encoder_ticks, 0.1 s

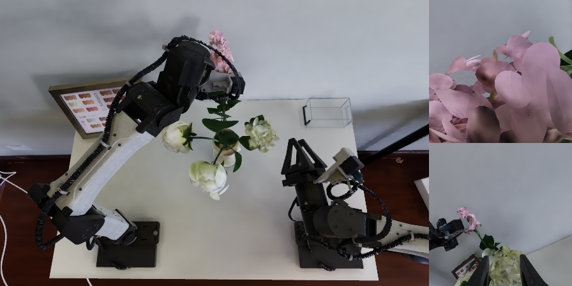R joints 80 33 27 14 70 38, 187 -162 325, 99 16 5, 15 -69 -71, 35. L joints -42 95 103 -44 -23 77, 387 50 357, 82 -21 -53, -50 18 -85, 0. Camera -4 -2 910, 32 4 -95, 0 -100 -4
2955,2420,2352,2205,2848,2479,35,1570,3124,3221,1551,1786,2926,0

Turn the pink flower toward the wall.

2955,2420,2352,2206,2848,2479,36,1561,3137,3236,1576,1786,2911,0
